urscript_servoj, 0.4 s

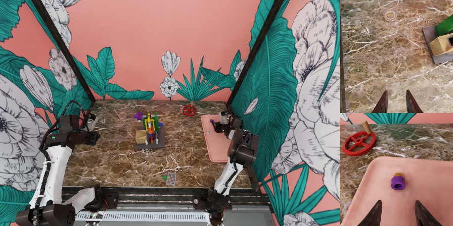R joints -23 116 62 11 -35 -17, 485 -406 47, 78 29 -55, 25 -96 -15, 45. L joints 11 61 65 -60 12 18, 269 324 222, 57 -10 -82, -18 -98 0, 27. Camera -122 -60 910, 63 -1 -78, 1 -100 2
servoj([-0.3978, 2.0240, 1.0896, 0.1969, -0.6060, -0.3049]) # right
rq_move(129) # right
servoj([0.2007, 1.0685, 1.1324, -1.0489, 0.2109, 0.3210]) # left
rq_move(179) # left

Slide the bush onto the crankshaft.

servoj([-0.3503, 2.0653, 1.0930, 0.2754, -0.5138, -0.3680]) # right
